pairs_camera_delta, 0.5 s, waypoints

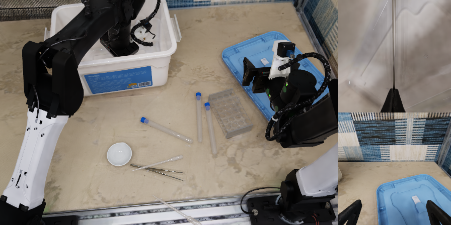R 257 -142 767, -13 -78 61, 99 -10 9, 94. L -155 -173 868, -18 31 93, 68 72 -11, 2. Camera 714, 0 -51 -86

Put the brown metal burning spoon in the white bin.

R: position x=+0 y=+0 z=+0 rotation rx=+0.1 ry=+0.0 rz=+0.0 | L: position x=+0 y=+14 z=+27 rotation rx=-1.4 ry=-0.8 rz=+0.1 grip=-2
